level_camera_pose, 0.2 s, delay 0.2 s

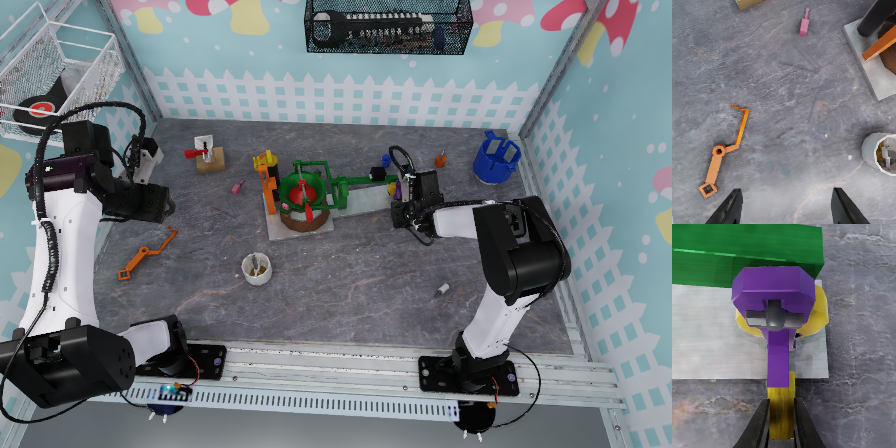R 181 813 593, -14 74 66, 98 0 21, 15. L -346 617 453, 10 87 48, 98 -1 -18, 53. Camera 845, 1 83 56, 100 -1 0
R545703398486574566598500521015 L413654363510587548598499482053

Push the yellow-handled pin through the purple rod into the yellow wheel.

R546703394486575565598500521000 L413654363510587548598499482054
